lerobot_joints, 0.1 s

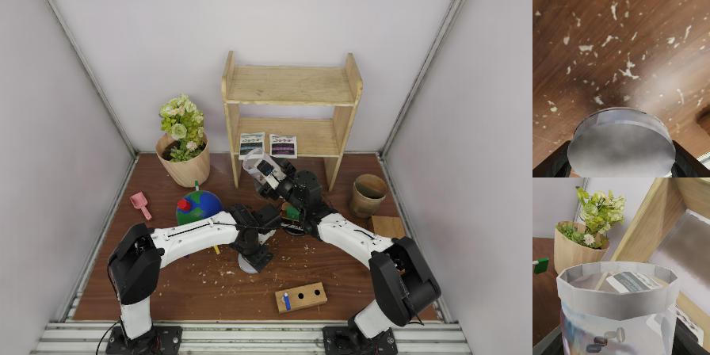R joints 30 89 56 30 -9 -28, 420 -34 266, 78 62 -11, 60 -66 45, 77. L joints -55 108 84 -62 -1 -14, 218 3 77, 6 -5 -100, -66 -75 0, 86. Camera -125 -42 883, 64 0 -77, 0 -100 0
{"right_j1.pos": 30.0, "right_j2.pos": 89.5, "right_j3.pos": 55.7, "right_j4.pos": 29.9, "right_j5.pos": -9.0, "right_j6.pos": -27.8, "right_grip.pos": 82, "left_j1.pos": -55.0, "left_j2.pos": 108.4, "left_j3.pos": 84.5, "left_j4.pos": -61.6, "left_j5.pos": -1.2, "left_j6.pos": -13.8, "left_grip.pos": 91}

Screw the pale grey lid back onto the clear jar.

{"right_j1.pos": 30.0, "right_j2.pos": 89.5, "right_j3.pos": 55.7, "right_j4.pos": 29.9, "right_j5.pos": -9.0, "right_j6.pos": -27.8, "right_grip.pos": 68, "left_j1.pos": -51.4, "left_j2.pos": 101.6, "left_j3.pos": 83.4, "left_j4.pos": -64.2, "left_j5.pos": 0.4, "left_j6.pos": -24.4, "left_grip.pos": 74}
